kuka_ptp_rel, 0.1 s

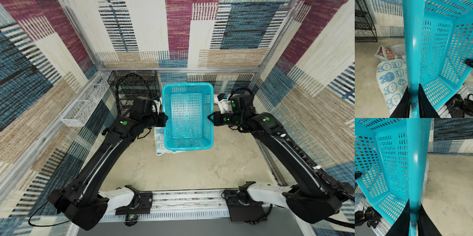R joints 24 76 86 -48 -11 16, 334 -124 329, 62 48 -63, 34 -88 -33, 12. L joints -26 76 86 -48 9 -18, 333 117 335, 63 -48 -62, -33 -88 34, 13. Camera -42 58 793, 63 -1 -78, -3 -100 -1

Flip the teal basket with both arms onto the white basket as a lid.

R: PTP_REL {A1 1.86, A2 -2.34, A3 -4.97, A4 7.50, A5 2.93, A6 -1.42}
R: GRIP(0.0)
L: PTP_REL {A1 0.57, A2 -2.69, A3 -4.80, A4 7.03, A5 0.09, A6 2.81}
L: GRIP(0.0)
